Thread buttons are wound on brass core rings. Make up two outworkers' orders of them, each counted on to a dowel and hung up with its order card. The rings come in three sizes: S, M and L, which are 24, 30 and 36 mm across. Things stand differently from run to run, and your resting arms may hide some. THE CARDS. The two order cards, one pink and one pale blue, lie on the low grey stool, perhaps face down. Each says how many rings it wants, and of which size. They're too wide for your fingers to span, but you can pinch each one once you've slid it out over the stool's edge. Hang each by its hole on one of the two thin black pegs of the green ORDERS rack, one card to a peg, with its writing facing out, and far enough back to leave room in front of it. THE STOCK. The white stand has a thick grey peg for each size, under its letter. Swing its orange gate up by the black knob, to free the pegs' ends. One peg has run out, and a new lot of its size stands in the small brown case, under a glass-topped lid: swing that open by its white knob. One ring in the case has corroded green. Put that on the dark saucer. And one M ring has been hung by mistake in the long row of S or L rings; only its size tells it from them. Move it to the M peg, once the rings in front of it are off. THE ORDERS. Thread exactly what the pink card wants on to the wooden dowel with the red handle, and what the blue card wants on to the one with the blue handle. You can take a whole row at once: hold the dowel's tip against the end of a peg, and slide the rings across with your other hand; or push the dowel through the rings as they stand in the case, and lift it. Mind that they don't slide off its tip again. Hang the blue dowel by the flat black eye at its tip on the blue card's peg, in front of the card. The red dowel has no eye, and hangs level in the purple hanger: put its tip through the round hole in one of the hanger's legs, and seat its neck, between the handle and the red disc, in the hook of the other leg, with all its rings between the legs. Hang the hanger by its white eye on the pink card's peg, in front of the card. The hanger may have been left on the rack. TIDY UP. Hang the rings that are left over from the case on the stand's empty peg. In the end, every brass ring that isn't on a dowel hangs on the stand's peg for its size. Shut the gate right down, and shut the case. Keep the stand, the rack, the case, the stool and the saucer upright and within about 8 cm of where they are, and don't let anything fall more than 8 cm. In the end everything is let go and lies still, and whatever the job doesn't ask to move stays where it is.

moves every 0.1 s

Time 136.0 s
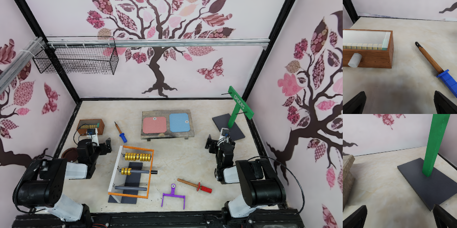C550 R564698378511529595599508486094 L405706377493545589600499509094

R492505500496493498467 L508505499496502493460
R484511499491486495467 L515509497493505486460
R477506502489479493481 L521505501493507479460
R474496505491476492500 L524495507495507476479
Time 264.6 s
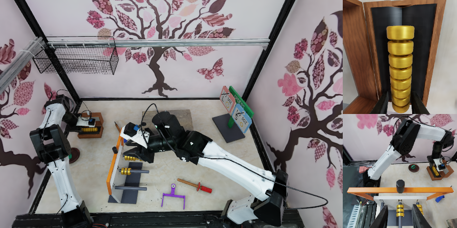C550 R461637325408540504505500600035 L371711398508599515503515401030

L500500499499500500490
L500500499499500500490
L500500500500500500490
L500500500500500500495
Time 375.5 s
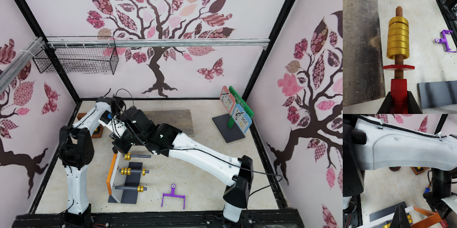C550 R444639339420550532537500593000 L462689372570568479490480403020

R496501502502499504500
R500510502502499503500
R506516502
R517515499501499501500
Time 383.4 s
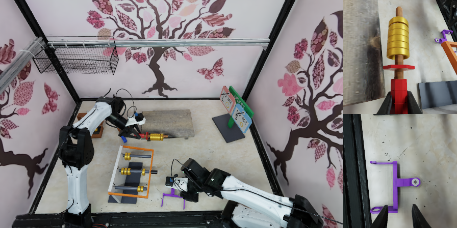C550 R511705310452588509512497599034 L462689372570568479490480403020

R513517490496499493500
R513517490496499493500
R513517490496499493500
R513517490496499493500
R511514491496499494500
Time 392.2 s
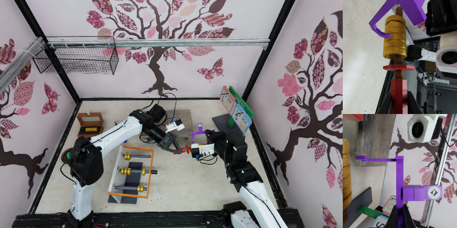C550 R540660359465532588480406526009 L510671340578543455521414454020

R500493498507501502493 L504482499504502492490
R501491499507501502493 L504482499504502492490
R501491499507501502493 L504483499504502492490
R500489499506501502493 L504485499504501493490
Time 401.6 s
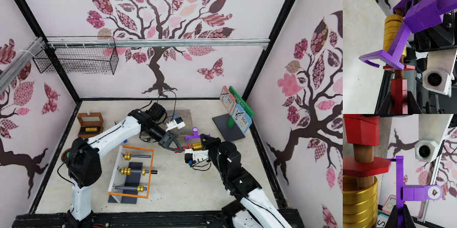C550 R534658354468527591482404522009 L511666339580538454513414451020

R492501497500494502493
R492501497500495501493
R492501498500495501493
R491501497500494501493
R490500496500492501493
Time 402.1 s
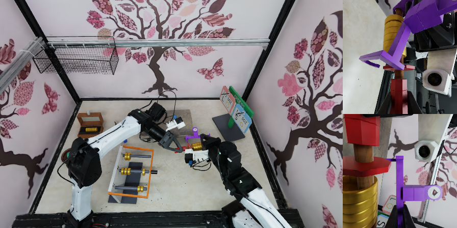C550 R534658354468528591482404523008 L511666339580538454514414451020

R489500495500491501493
R489500494500490501493
R491499495500492501493
R500499499
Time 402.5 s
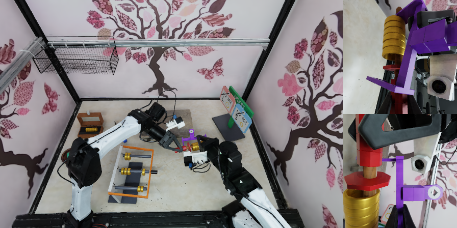C550 R529658352457527586482404521009 L512666340580539455514414451020

R508501503501503498493
R510501504501504498493
R511501504501506498493
R512501505501506497493
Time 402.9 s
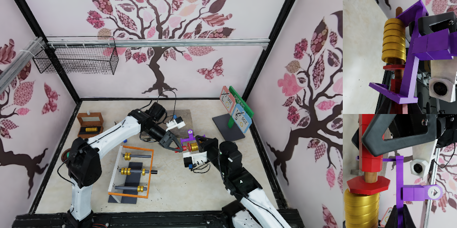C550 R528658351454527585483404521009 L512666340580539455514414451020

R512501505501506497493
R513501505501507497493
R512501505501506497493
R510502504501505497493
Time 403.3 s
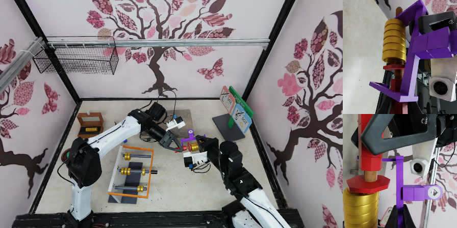C550 R529657351455527585483404521009 L512666340581538455513414450020

R509502504501505497493
R506502502500504498493
R504502501
R502502500
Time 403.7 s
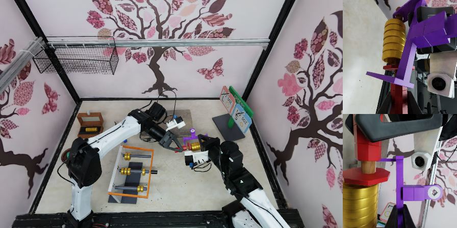C550 R531657352459526587482404520009 L512666340581538455513414450020

R500502499
R499502499
R499502499
R499502499
R500502499
R499502500
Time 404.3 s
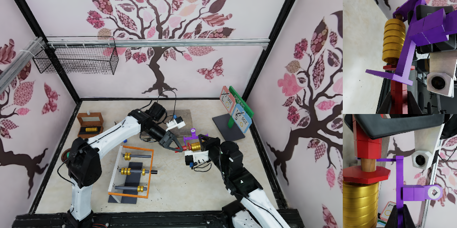C550 R531658352460527588482404521009 L512666340580539455513414450020

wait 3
R497501499499497500493
R495502497499495501493
R496501497499493501493
R497501497499493501493
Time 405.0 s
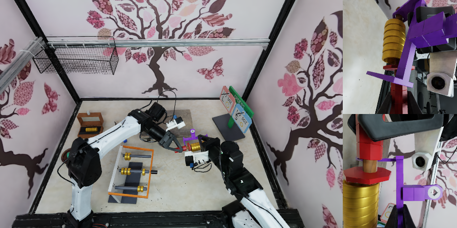C550 R531658352458527586482404521009 L511666340580539455513414450020

R498502497499493501493
R497501496499492501493
R497501497499493501493
R497501497499493501493
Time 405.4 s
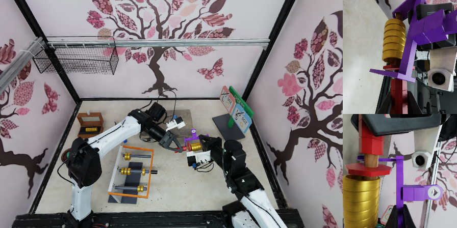C550 R532658352454527585482404521009 L511666340580539455513414450020

R497501497499493501493
R497501497499493501493
R497501496499493500493
R496500496499493500493
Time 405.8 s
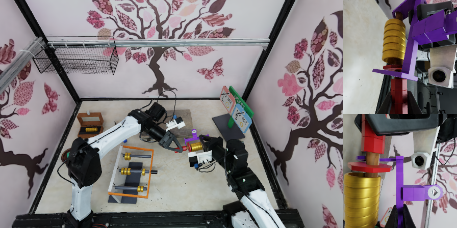C550 R532658352451527583482404521009 L511666340580539455513414450020

R496500496499493500493
R496499496499493501493
R496498496499493501493
R496498496499493501493
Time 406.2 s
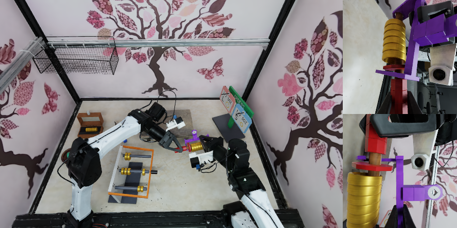C550 R532658351447527581482404520009 L511666340580539455513414450020

R496498496499493501493
R496498496499493501493
R496498496499493501493
R496498496499493501493
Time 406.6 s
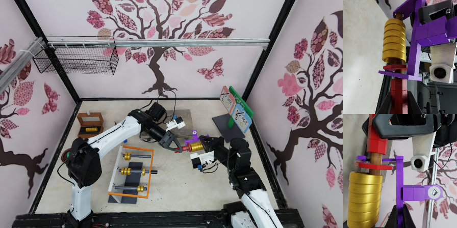C550 R532658351444527579482404520009 L511666340580539455513414450020

R496498496499493501493
R496498496499493501493
R496498496499493501493
R496498496499493501493
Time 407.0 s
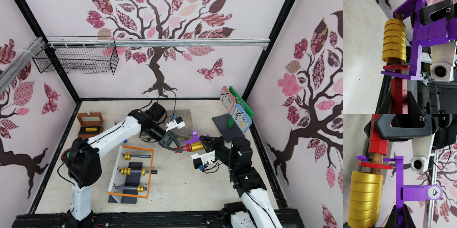C550 R532658351442527576482404520009 L511666340580539455513414450020

R496498496499492501493
R496498495499492501493
R497498497499494501493
R498498498499496501493
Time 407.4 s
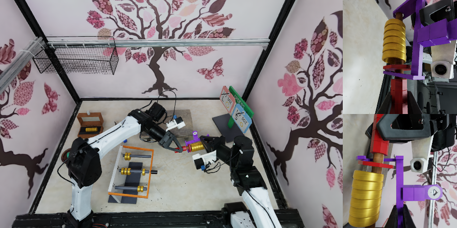C550 R532658350439527574482404520009 L511666340580539455513414450020

R498498498499497501493
R498498498500497501493
R498498498
R498498498
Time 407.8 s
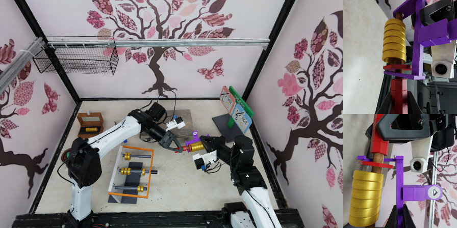C550 R533657350438527574482404520009 L512666340580539455513414450020

R498499498
R498499498
R498499499
R498499499
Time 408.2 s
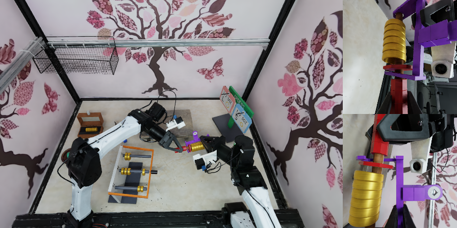C550 R532657350437527573482404520009 L512666340580539455513414450020

R498499499
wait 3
R499499499499500501493
R499498500499500502493
R500499500499500503493
R501499501498501504493
R500499501498501505493
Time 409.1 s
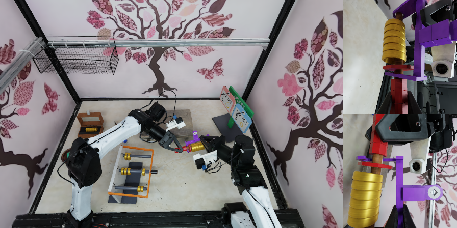C550 R532657350437527573483404521009 L512666339580538454513414451020

R501499501498502506493
R501499501498502506493
R501499502499502506493
R501500502499502506493
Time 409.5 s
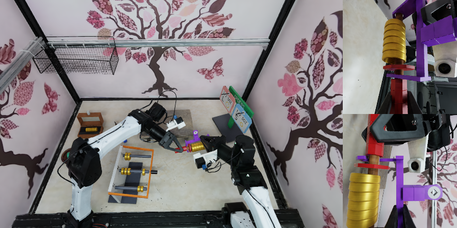C550 R532657350437526573487404523009 L512666339580538454513414450020

R501500502499502506493
R502501502499502506493
R502502503499502506493
R501503502499502506493
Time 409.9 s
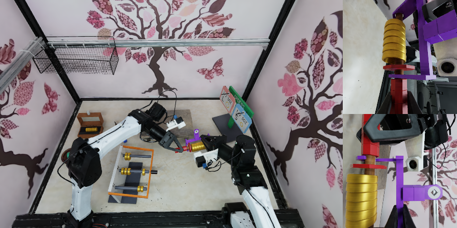C550 R533656351437525573491404525009 L512666339580538454512414450020

R501503502499502506493
R501504502500502505493
R502504502500502504493
R502504502
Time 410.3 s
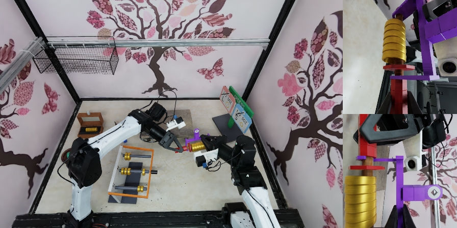C550 R533656351436523573494404526009 L512666339580538454512414450020

R502504502
R502504502
R502503502
R502502501
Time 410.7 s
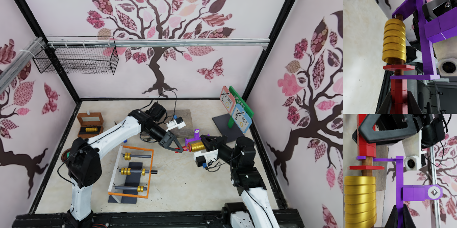C550 R533656351436522574496403525009 L512666340580539455513414450020

R501502501
R501501501
R502501501
R501501501
R501501501
R501501501
R501501501
hold
L500499499500500500521
L500499499500500500521
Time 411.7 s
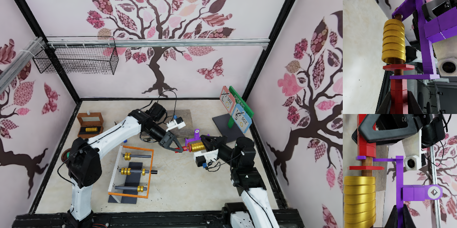C550 R533657351437522574496403526009 L512666339580539455513414450030

L500499499500500500518
hold
hold
hold
L490499500499501501500
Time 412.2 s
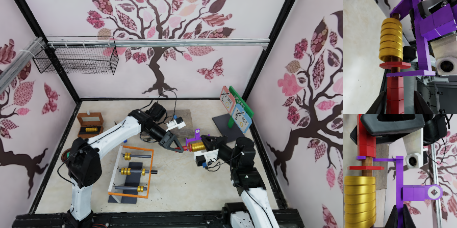C550 R533657351438522575497404526009 L512666339580538454513414450039

L480497499498502502500
L473493507498499504500
L470490518499496505500
L470494526500490509500
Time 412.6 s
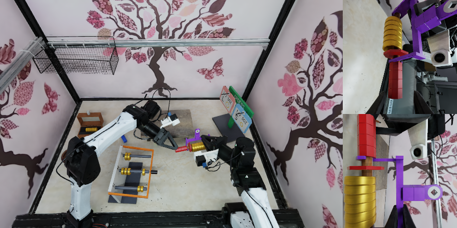C550 R533657351438522575497404526009 L505663343581539456515414451039

L471501529501485513500
L469509526500481518500
L465508522500478521500
R507496510503507499493 L463505519501477522500
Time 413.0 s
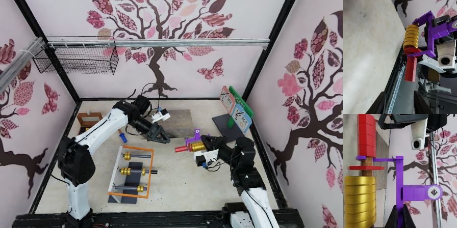C550 R534657351438523575497404526009 L496664350581550469533417455039

R515492521506515499493 L462504521502476522500
R522493531508523498493 L462507523502475522500
R525493538509528499493 L461510524501474523500
R527496541509531500493 L460512525501474523500
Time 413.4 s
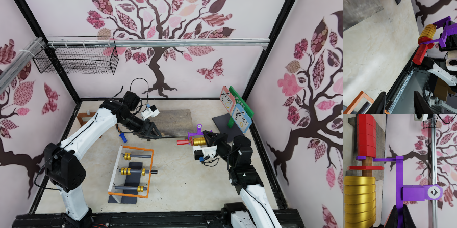C550 R537658358451522584497403523009 L486663355576564486556426463039

R529496541510533501493 L459512526501473522500
R530493540511534501493 L458514526502473522500
R531487538513534502493 L457516526502473522500
R531484537515534502493 L458518527503473522500
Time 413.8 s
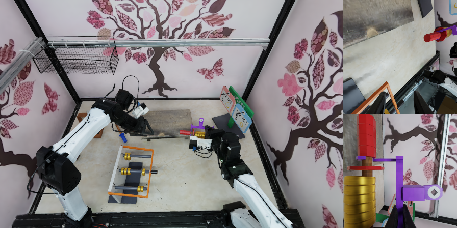C550 R542664370476523594498403523009 L476666361564576502575438477039

R531483536515533502493 L457520528504472522500
R531484534515533502493 L456523529504472521500
R530482533515533503493 L456523530505472521500
R529478532516533503493 L456525531506472520500
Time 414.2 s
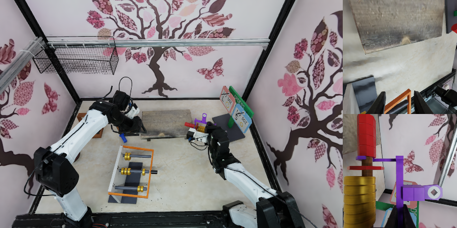C550 R547671380502522597498403523009 L465673367548587515588453494039

R528472532517532503493 L457527531507472520500
R523464524518525504493 L465520525506477516500
R522465522518524504493 L466519525507478515500
R521470521517525504493 L465521526507477516500
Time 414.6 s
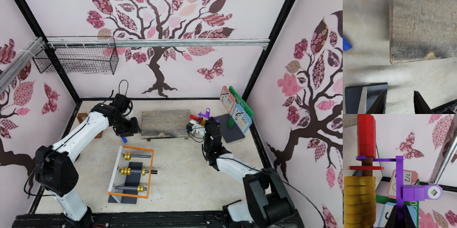C550 R552671389524517596499401517009 L458681372532592524593465509039

R517475520515522503493 L467521523506480514500
R516480521513522503493 L465525522504479515500
R517482521513523502493 L464531522504478516500
R515482522513522502493 L465534520502479516500
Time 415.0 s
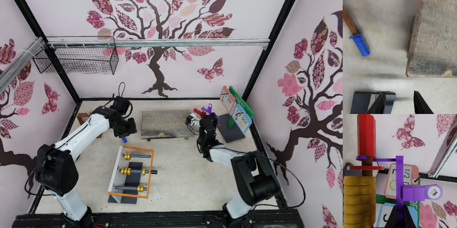C550 R556672397540512591500401514009 L451687376518594530594474523039

R516484523512523502493 L463541519501478517500
R518486522511524501493 L461541521501478518500
R518485520511522501493 L463536519502479517500
R518487517511521501493 L463534518502480517500
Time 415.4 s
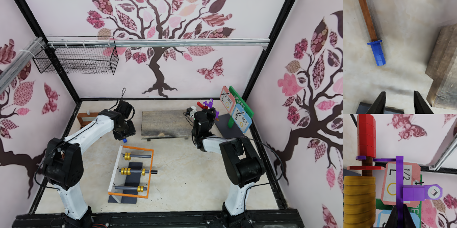C550 R558673406555508583500400509009 L444698379503595530592486537039

R518489513510520500493 L465530516503481516500
R517489511509519500493 L467527515503482515500
R516489509508517500493 L470524512502484514500
R516488505507514501493 L473520509502486513500
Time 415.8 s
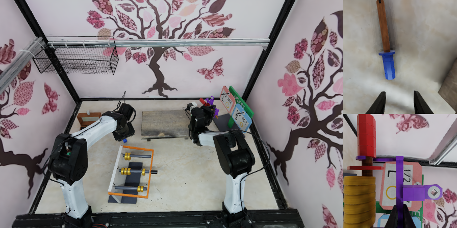C550 R560674411564504576499400506009 L439705383491595530588493547039

R516488503507512501493 L478514506502489511500
R517489502506509501493 L481510505502491509500
R516491502506508501493 L483508503501493508500
R515492503505507501493 L484509502500494508500
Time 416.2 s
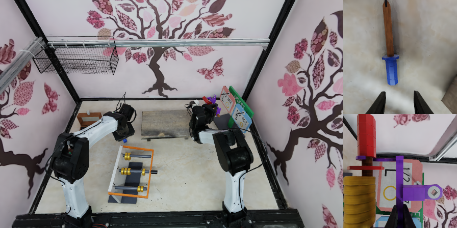C550 R563674413568503573499400504009 L438706384488595530587495550039

R514493503505506501493 L484509502500494508500
R512492503505506501493 L484509502500494507500
R511491501505505501493 L485508502500494507500
R510491501505505501493 L485507502501494507500
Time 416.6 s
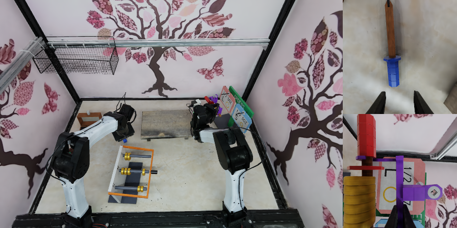C550 R565674414570502572499400504009 L436707384486595530586496551039

R508491500505505502493 L487506501501495507500
R506491500505504502493 L490503501501496505500
R506491500505504502493 L493501500500498503500
R505492499505504501493 L496502499
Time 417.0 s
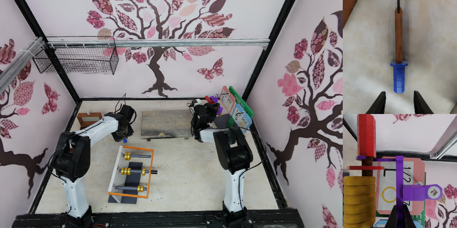C550 R565674414570502571499400504009 L434708384481593530584500554039

R506492499505504501493 L499501499
R505493499504504501493
R504495499503503501493
R503496499
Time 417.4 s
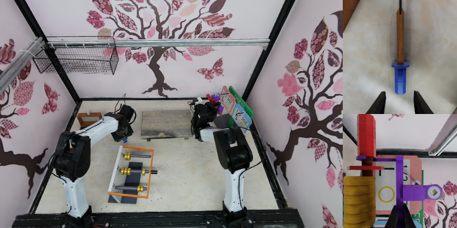C550 R567672414572500569500400500009 L433708384480593530584500555039

hold
L501501498
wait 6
R500501501
R501501502
R504502502
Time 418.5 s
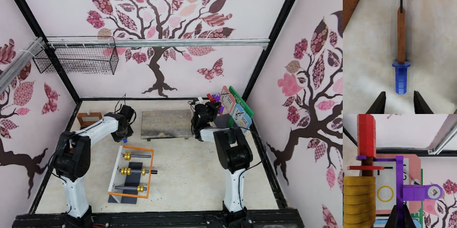C550 R567671414573500569500400500009 L433709384480594529584501555039

R506502503
R506502503
R504502503
R501502502
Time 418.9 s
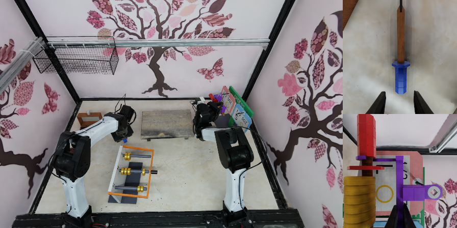C550 R570672414574500568500400500009 L433709384481594529584500555039

R499502502
R498502502
R498502502
R498502501
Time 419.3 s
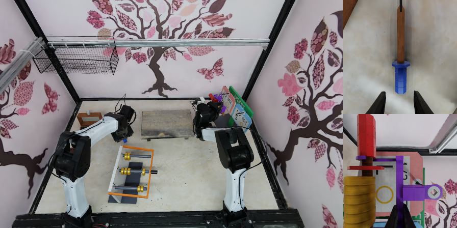C550 R570672414573500568500400500009 L433709384481594529584500555039

R498502501
R499502500
R500502500
hold
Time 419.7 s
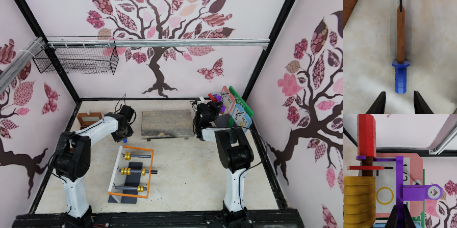C550 R569672415572500569500400500009 L433709384481594529584500555039

hold
hold
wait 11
R501500501
R503500501
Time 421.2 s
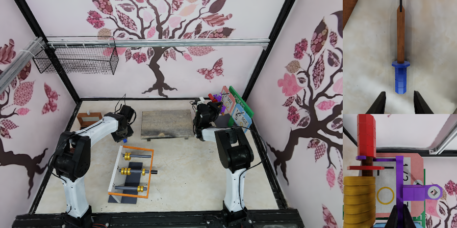C550 R570672414572500569500400500009 L433709384481594529584500555039

R504500502
R505500502
R504500503
R503500502
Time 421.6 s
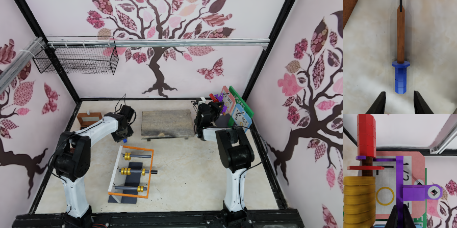C550 R571672415573500569500400500009 L433709384481594529584500555039

R503500502
R502500502
hold
hold
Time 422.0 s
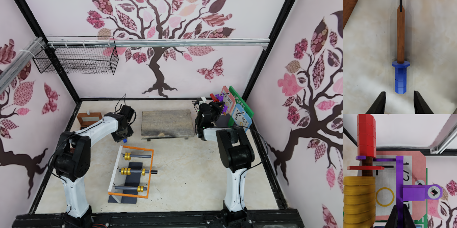C550 R572672415572500569500400500009 L433709384481594529584500555039

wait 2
R501500502
R502500503
R505501504
R507501504
R509501504
